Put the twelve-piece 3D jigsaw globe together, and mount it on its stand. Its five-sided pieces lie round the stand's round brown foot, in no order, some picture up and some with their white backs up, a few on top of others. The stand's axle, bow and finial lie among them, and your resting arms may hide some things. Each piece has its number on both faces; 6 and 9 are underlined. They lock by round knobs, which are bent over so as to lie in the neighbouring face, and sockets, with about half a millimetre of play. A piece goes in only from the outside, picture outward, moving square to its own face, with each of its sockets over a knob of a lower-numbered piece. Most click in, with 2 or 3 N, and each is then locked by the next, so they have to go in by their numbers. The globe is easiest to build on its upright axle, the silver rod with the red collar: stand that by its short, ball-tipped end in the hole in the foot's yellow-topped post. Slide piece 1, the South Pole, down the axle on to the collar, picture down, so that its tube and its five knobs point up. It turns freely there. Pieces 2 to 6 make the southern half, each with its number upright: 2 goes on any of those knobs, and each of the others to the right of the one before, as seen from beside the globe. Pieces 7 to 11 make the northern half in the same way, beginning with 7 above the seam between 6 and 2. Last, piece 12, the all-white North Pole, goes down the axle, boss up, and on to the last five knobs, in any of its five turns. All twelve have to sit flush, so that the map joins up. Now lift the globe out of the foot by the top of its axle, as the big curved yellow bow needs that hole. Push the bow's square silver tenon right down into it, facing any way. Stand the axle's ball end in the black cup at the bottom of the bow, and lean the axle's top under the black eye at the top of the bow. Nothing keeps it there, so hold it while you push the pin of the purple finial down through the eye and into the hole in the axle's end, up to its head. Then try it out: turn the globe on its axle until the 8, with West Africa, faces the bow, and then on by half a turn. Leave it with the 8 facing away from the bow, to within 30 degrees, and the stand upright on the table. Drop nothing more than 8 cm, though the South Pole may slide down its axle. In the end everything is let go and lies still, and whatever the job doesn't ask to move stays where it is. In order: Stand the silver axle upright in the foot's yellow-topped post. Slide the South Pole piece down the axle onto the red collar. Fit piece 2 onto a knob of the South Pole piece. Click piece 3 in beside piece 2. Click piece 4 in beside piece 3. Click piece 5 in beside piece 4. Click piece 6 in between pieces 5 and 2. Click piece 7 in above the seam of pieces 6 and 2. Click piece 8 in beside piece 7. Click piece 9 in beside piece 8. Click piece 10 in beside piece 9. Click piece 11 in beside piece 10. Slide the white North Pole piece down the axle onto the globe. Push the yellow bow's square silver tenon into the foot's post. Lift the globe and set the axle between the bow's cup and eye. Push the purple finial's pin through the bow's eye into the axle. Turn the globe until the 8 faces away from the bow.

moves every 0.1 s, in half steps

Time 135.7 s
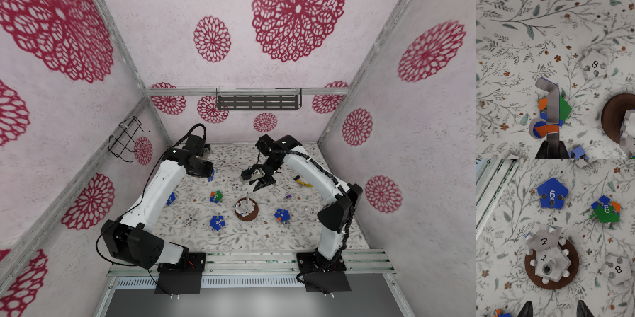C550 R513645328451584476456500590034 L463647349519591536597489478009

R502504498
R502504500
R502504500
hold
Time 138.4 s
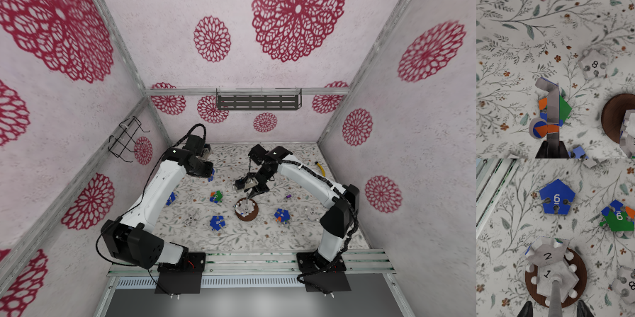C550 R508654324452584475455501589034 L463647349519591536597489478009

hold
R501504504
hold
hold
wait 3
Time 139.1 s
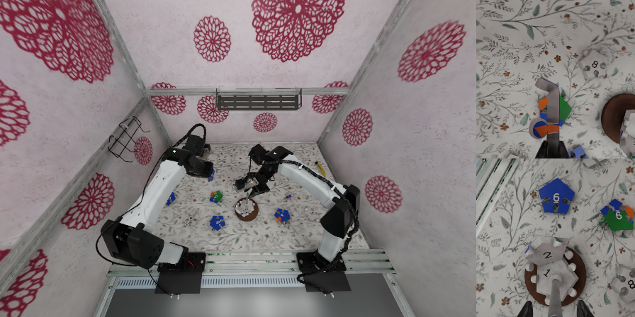C550 R508654324452584476455501590034 L463647349519591536597489478009

R498502500500500500466
R498502500500500500466
R498502500500500500487
R500502500500500500492
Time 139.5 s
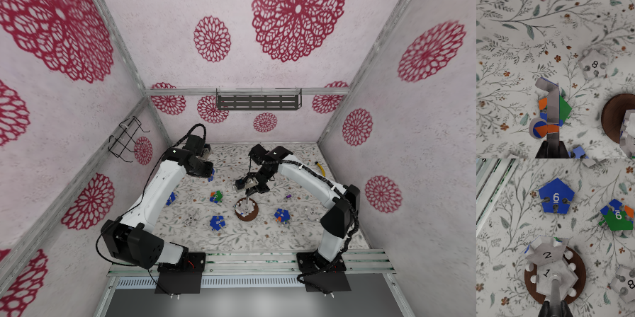C550 R508654324452584476455500590009 L463647349519591536597489478009

R500502500500500500492
R500502500500500500492
R498502500500512500492
R498502502500524500492
R498502502500534500492
R498502502500540500492
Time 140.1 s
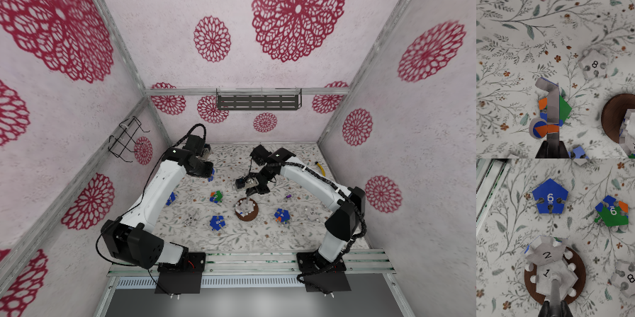C550 R508654324449584481464500593009 L463647349519591536597489478009

R496502503500544498492
R496502503500544498492
R500508502497534494492
R504514501497524493492
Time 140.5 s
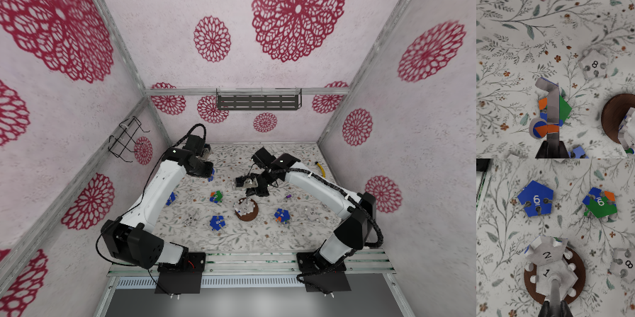C550 R508654324447584490481500598009 L463647349519591536597489478009

R508518499495514493492
R511524496494510491492
R513528493493508487492
R517532493493508485492
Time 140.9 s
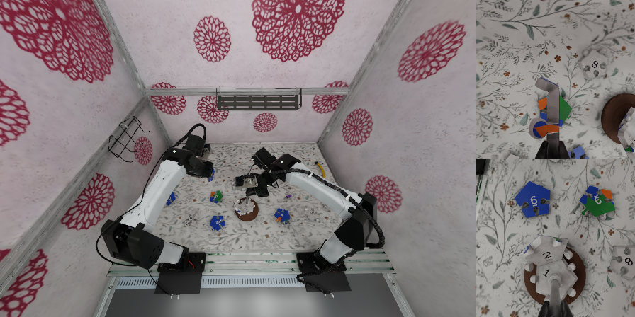C550 R508654325447584491483500599009 L463647349519591536597489478009

R517532493493506485492
R517532493493506485492
R517532493493506485492
R517532493493506487492
R517532493493506487492
R517532493493506485492
R515532493493506485492
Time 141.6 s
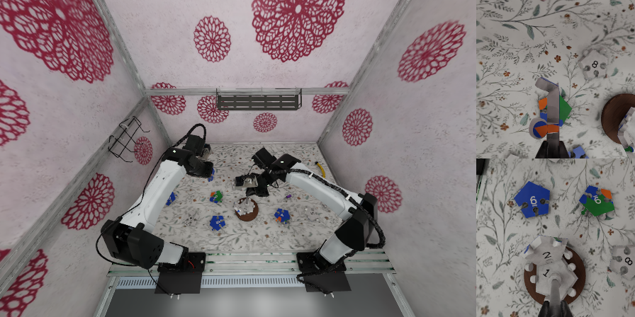C550 R508654325447584491484500599009 L463647349519591536597489478009

R515532493493506485492
R515532491493504487492
R515530491493504487492 L503508471498510502493
R515530491493504487492 L505516442495520507493
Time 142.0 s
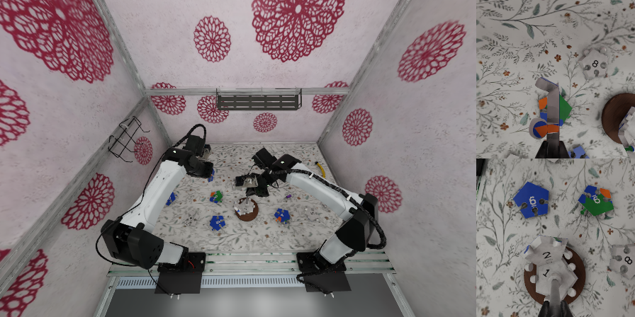C550 R508654325447584492485500599009 L463648348518592535597489477009

R515530491493502487492 L506520415494528509493
R515530491493502487492 L507504429499524506493
R515530491493502487492 L504506424500526508493
R515530491493502487492 L499516419496528509493
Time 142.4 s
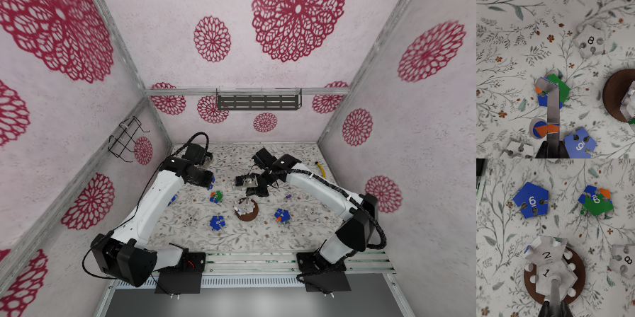C550 R508654325446584492485500599009 L464651338519593532594492467009

R515530491493502487492 L498528405492532512493
R515530491493502487492 L499518427494526509493
R515530491493502487492 L494520426494528511493
R515530491493502487492 L492526422494530511493
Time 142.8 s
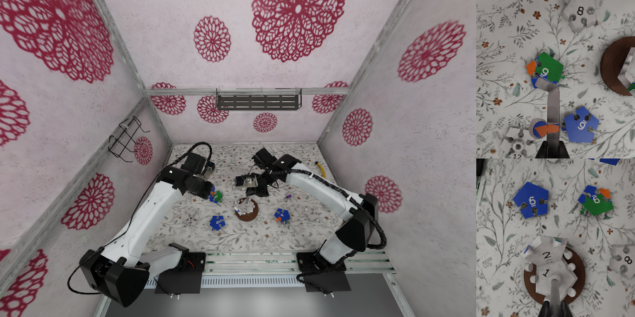C550 R508654325446584492485500599009 L464653328519594529590495457009

R515530491493502487492 L488538405492534514493
R514530489493502487492 L490526427494526511493
R515530491493502487492 L487528429494526511493
R515530491493502487492 L482534428492528512493
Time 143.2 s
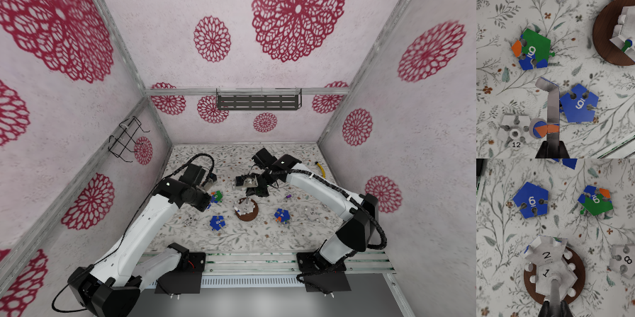C550 R508654325446584492485500599009 L463659316519595524583497444009

R515530491493502487492 L479546410490532514493
R515530491493502487492 L483532432492526512493
R515530491493502487492 L485532432492528512493
R515530491493502487492 L482538428490530514493
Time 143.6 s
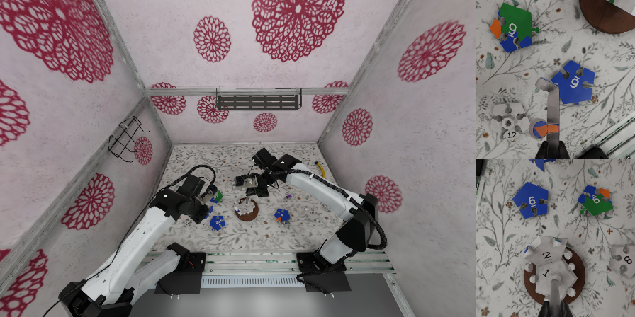C550 R508654325446584492485500599009 L462663308519596520576499435009

R515530491493502487492 L481544418488534514493
R514530489492502487492 L490532416487534517493
R514530489492502487492 L502520422483534519493
R514530489492502487492 L522502425482530522493
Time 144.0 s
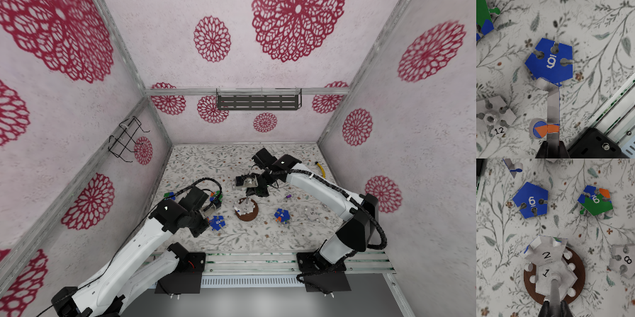C550 R508654325446584492485500599009 L463667295517598512560500420009

R515530491493502487492 L531486429480522526493
R514530489493502487492 L534474441484514525493
R515530491492502487492 L541464458495508525493
R515530491492502487492 L544468463501506526493
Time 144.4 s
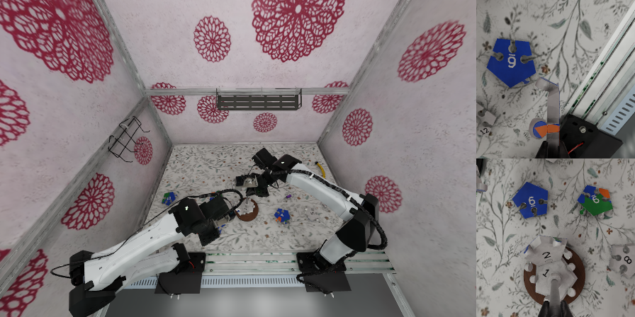C550 R508654325446584492486500599009 L473665286507600503546499411009

R514530489492500487492 L543470468505506526493
R513530492493500487492 L547482491512506522493
R513530492493500487492 L547494514520506521493
R513530492493500487492 L546502526524508520493
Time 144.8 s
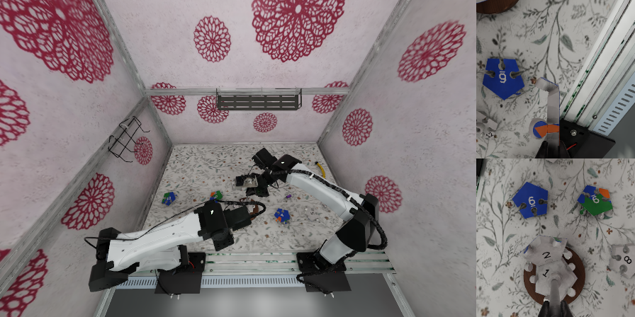C550 R508654325446584492486500599009 L484664283498600506537507408009

R513530492493500487492 L552510539527512515493
R513530492493500487492 L556512549530514511493
R513530492493500487492 L561514556532516510493
R513530492493500487492 L541506543526514507493
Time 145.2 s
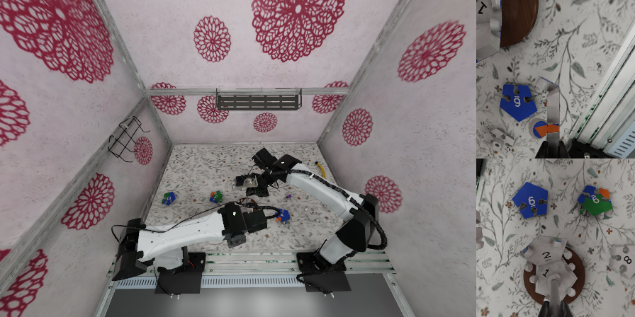C550 R508654325446584492486500599009 L494668289494598518531519407009

R513530492493500487492 L545506542528516507493
R513530492493500487492 L546508540528518509493
R513530492493500487492 L551512541529520511493
R513530492493500487492 L544512539524518510493
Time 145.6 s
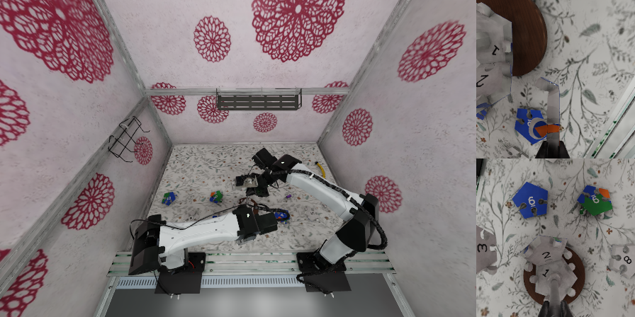C550 R508654325446584492486500599009 L501671293493596526524527407009

R513530492493500487492 L535506534524514508493
R513530492493500487492 L528500529522512508493
R513530492493500487492 L525500524520512508493
R513530492493500487492 L519500523518510509493
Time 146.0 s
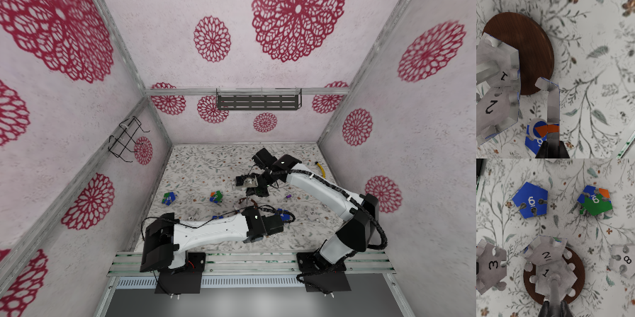C550 R508654325446584492486500599009 L507674297494594534518534408009

R513530492493500487492 L514498520516510507493
R513530492493500487492 L512494518514508508493
R513530492493500487492 L511494516514508508493
R513530492493500487492 L511496516514508508493
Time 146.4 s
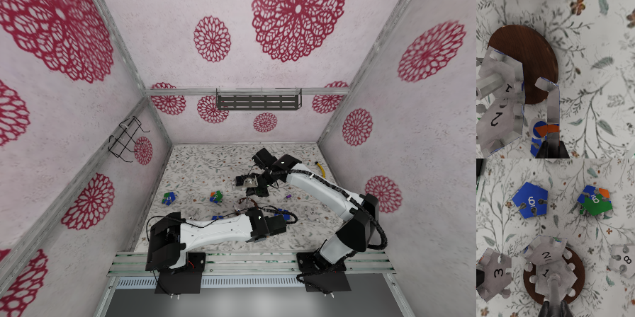C550 R508654325446584492486500599009 L510676299494592538515538409009

R513530492493500487492 L509496515514506508493
R513530492493500487492 L504494511512506508493
R513530492493500487492 L500490510509504506493
R513530492493500487492 L496488509509504506493
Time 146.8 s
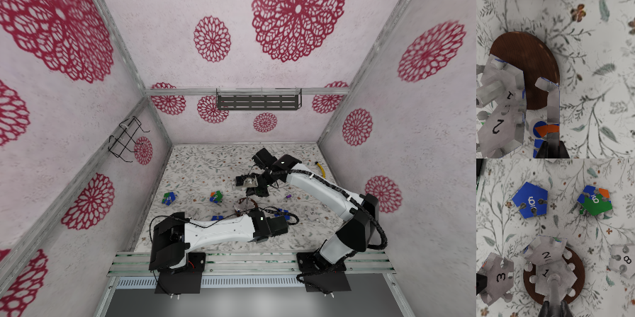C550 R508654325446584492486500599009 L512677299494592539513540409009

R513530492493500487492 L496488509509502506493
R513530492493500487492 L493488507507502507493
R513530492493500487492 L493488507507502507493
R513530492493500487492 L493492505505502507493
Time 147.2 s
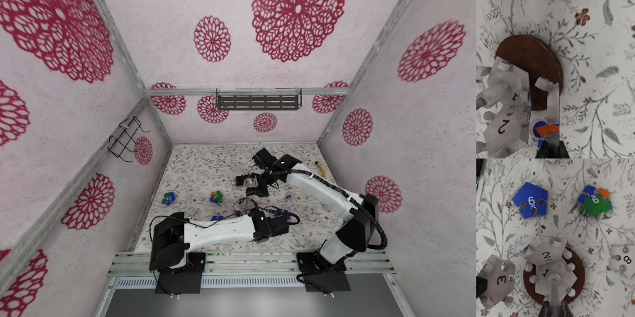C550 R508654325446584492486500599009 L512676300495591542513542410009

R513530492493500487492 L491496504503502507493
R513530492493500487492 L492500501501502506493
R513530492493500487492 L494500499
R513530492493500487492
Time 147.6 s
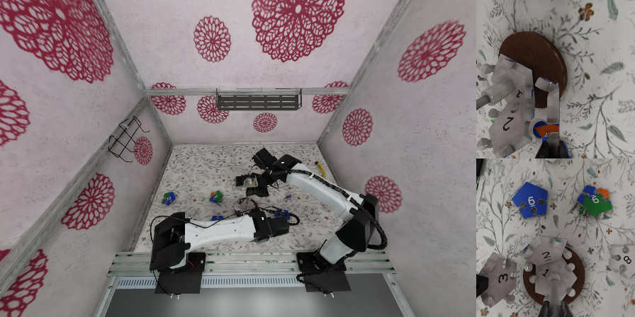C550 R508654325446584492486500599009 L511675301493590543511543411009

R513530492493500487492
R513530492493500487492
R513530492493500487492
R513530492493500487492
R513530492493500487492 L504508509502498498493
R513530492493500487492 L505514517501498496493
R513530492493500487492 L504520524501498496493
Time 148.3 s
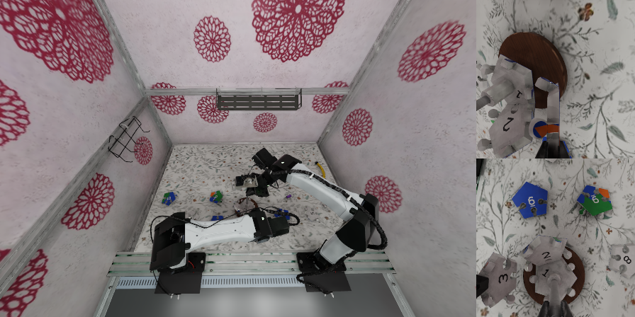C550 R508654325446584492486500599010 L512675301493590543511544411009

R513530492493500487492 L502524524501500496493
R513530492493500487492 L499526525
R513530492493500487492 L495524519
R513530492493500487492 L497518515502498498493
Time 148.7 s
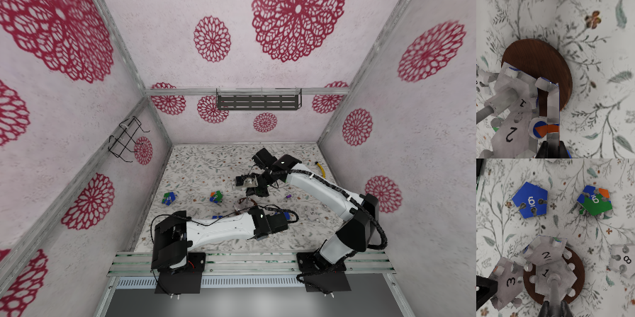C550 R508654325446584492486500599010 L513677303495590544511544411009

R513530492493500487492 L495514515
R513530492493500487492 L491512518
R513530492493500487492 L490506520
R513530492493500487492 L490504520
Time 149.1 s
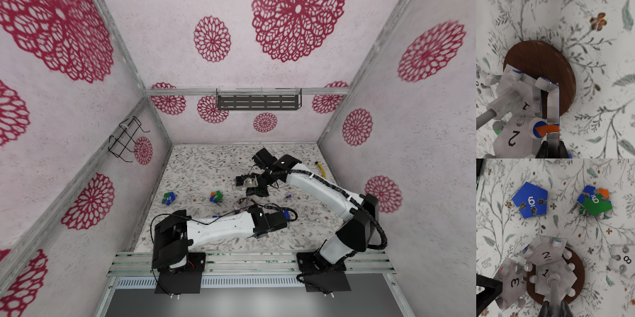C550 R508654325446584492486500599010 L513677305495590544511544411009

R513530492493500487492 L493504516
R513530492493500487492 L494506511
R513530492493500487492 L496506509
R513530492493500487492 L495506507
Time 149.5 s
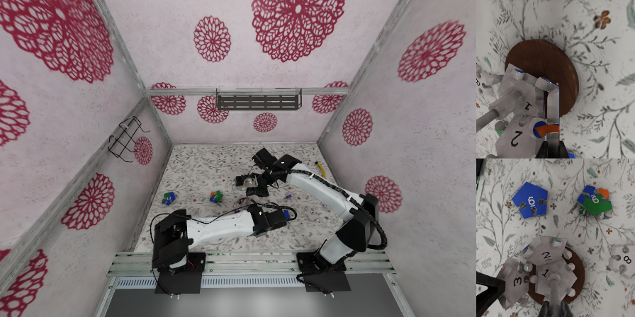C550 R508654325446584492486500599010 L512677306495590544511544411009

R513530492493500487492 L495506507
R513530492493500487492 L495506507
R513530492493500487492 L495506505
R513530492493500487492 L494504503
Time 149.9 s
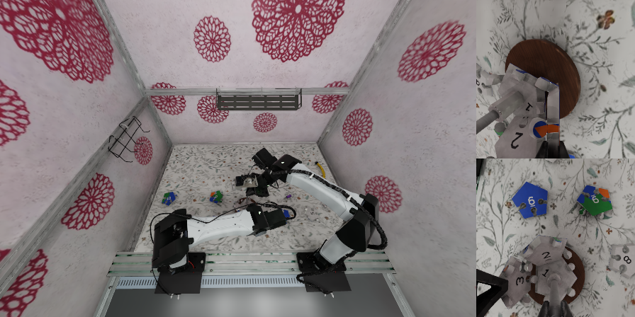C550 R508654325446584492486500599010 L512678306495590544512544411009

R513530492493500487492
R513530492493500487492
R513530492493500487492
R513530492493500487492
R513530492493500487492
R513530492493500487492
R513530492493500487492
R513530492493500487492
R513530492493500487492
R513530492493500487492
R513530492493500487492
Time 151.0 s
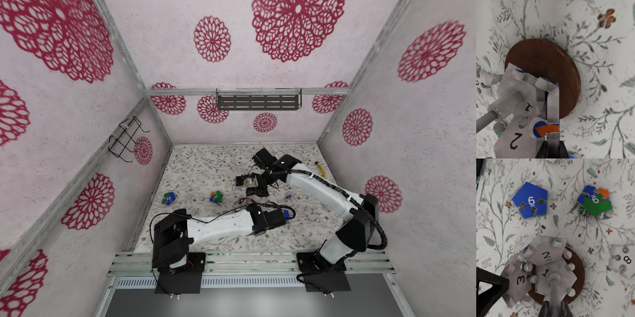C550 R508654325446584492486500599010 L512678307495590544512544411008

R513530492493500487492
R513530492493500487492
R513530492493500487492
R513530492493500487492
R513530492493500487492 L500500502
R513530492493500487492 L500500502498502502493
R513530492493500487492 L500498502
R513530492493500487492 L500498502
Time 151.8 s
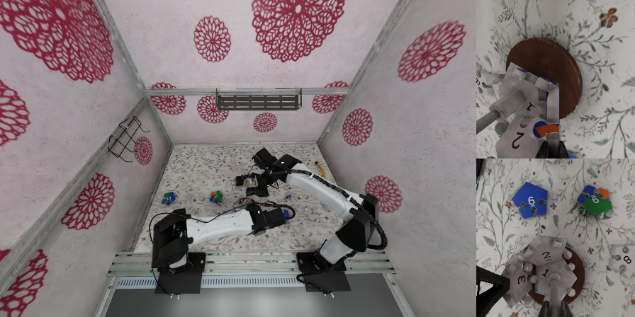C550 R508654325446584492486500599010 L512678307495590544512544411008

R513530492493500487492
R513530492493500487492 L502498502
R513530492493500487492 L502496502
R513530492493500487492 L505496503
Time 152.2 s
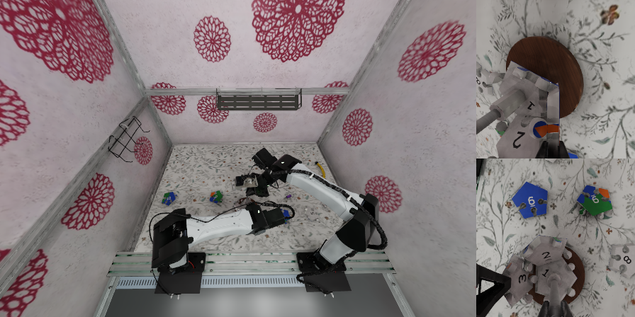C550 R508654325446584492486500599010 L511678307494590544511544411008

R513530492493500487492 L505496503
R513530492493500487492 L507496503
R513530492493500487492 L507498503
R513530492493500487492 L507496503
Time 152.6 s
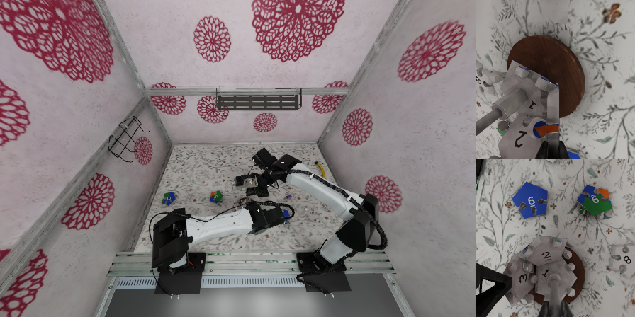C550 R508654325446584492486500599010 L511678308494590544511544411008

R513530492493500487492 L507496503
R513530492493500487492 L507498503
R513530492493500487492 L505500503
R513530492493500487492 L503500504
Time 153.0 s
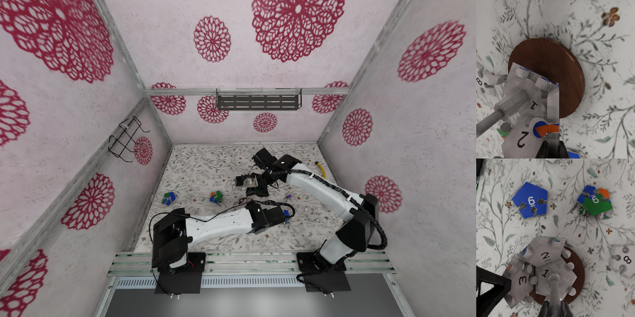C550 R508654325446584492486500599010 L512677308495590543511544411008

R513530492493500487492 L503502504
R513530492493500487492
R513530492493500487492
R513530492493500487492
R513530492493500487492
R513530492493500487492
R513530492493500487492
R513530492493500487492
R513530492493500487492
R513530492493500487492
R513530492493500487492 L503502493
R513530492493500487492 L503504485
R513530492493500487492 L505504481
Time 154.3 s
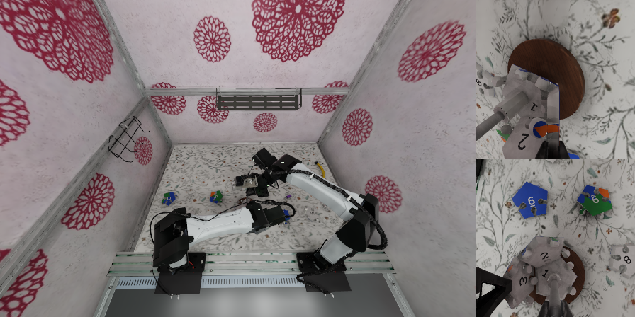C550 R508654325446584492486500599010 L512677308495590543511543411008

R513530492493500487492 L503504483
R513530492493500487492 L501504486
R513530492493500487492 L501504486
R513530492493500487492 L501506486
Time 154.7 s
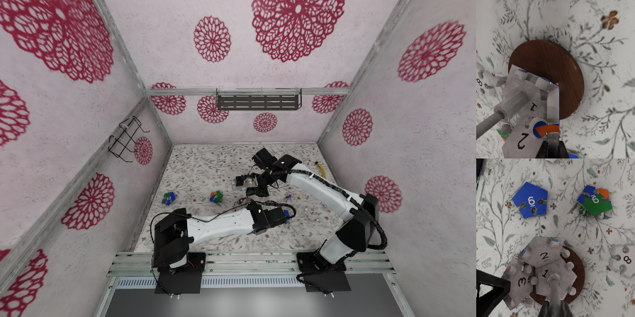C550 R508654325446584492486500599010 L512677307495590544511544411008

R513530492493500487492 L500506488
R513530492493500487492 L499504494498496500493
R513530492493500487492 L500504498498492500493
R513530492493500487492 L502504500500488500493
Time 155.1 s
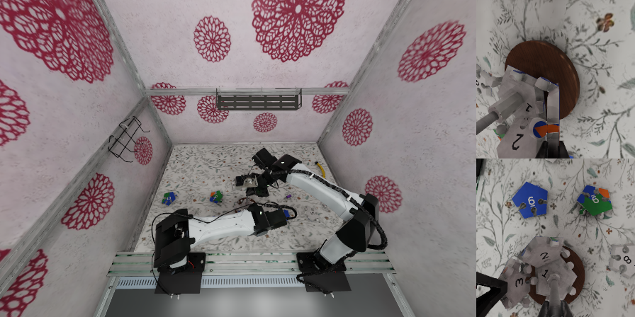C550 R508654325446584492486500599010 L513678306494590544513544411008

R513530492493500487492 L504500499500486500493
R513530492493500487492 L504496499502490500493
R513530492493500487492 L502492498502494500493
R513530492493500487492 L496492503
